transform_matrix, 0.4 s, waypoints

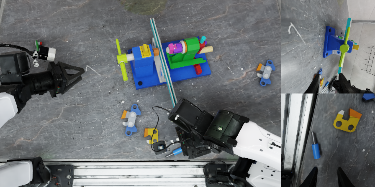R 103 -132 72, 3 18 -98, 96 28 8, 35. L 300 188 117, 41 -78 -47, 22 -42 88, 33. Camera 3 6 815, 32 -1 -95, -1 -100 1
right matrix: -0.285 0.958 0.030 0.103 0.944 0.276 0.182 -0.132 0.166 0.081 -0.983 0.072; gripper: 0.035
left matrix: 0.885 0.218 0.412 0.300 0.466 -0.418 -0.780 0.188 0.002 0.882 -0.471 0.117; gripper: 0.033

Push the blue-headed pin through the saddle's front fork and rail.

right matrix: -0.391 0.919 -0.041 0.082 0.912 0.393 0.113 -0.139 0.120 0.006 -0.993 0.058
left matrix: 0.885 0.218 0.412 0.300 0.466 -0.418 -0.780 0.188 0.002 0.882 -0.471 0.116; gripper: 0.034
